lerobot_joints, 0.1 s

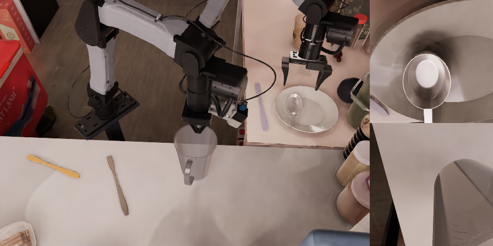R joints 18 105 94 -78 6 -17, 334 -132 144, 5 -9 -99, 57 -82 10, 5. L joints 10 114 91 -59 19 -111, 411 238 87, 18 -29 -94, 87 50 1, 92. Camera 670 -468 777, -47 41 -79, 70 71 -4
{"right_j1.pos": 17.7, "right_j2.pos": 105.1, "right_j3.pos": 94.3, "right_j4.pos": -78.2, "right_j5.pos": 5.6, "right_j6.pos": -17.3, "right_grip.pos": 6, "left_j1.pos": 10.1, "left_j2.pos": 114.2, "left_j3.pos": 91.2, "left_j4.pos": -59.5, "left_j5.pos": 18.6, "left_j6.pos": -111.4, "left_grip.pos": 99}

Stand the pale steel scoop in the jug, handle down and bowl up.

{"right_j1.pos": 17.7, "right_j2.pos": 105.1, "right_j3.pos": 94.3, "right_j4.pos": -78.2, "right_j5.pos": 5.6, "right_j6.pos": -17.3, "right_grip.pos": 0, "left_j1.pos": 10.1, "left_j2.pos": 114.2, "left_j3.pos": 91.1, "left_j4.pos": -59.5, "left_j5.pos": 18.6, "left_j6.pos": -111.4, "left_grip.pos": 97}
